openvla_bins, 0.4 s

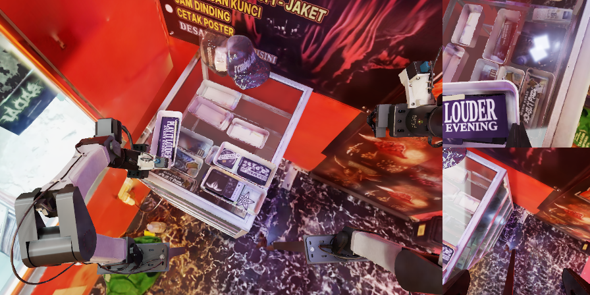R 391 -66 602, 0 -14 99, 100 -4 0, 92. L -201 55 839, 57 18 80, -9 98 -15, 2. Camera 847, -1 -35 -94

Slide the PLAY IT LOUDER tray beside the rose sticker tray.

128 128 128 128 128 129 255 153 116 132 129 119 106 0
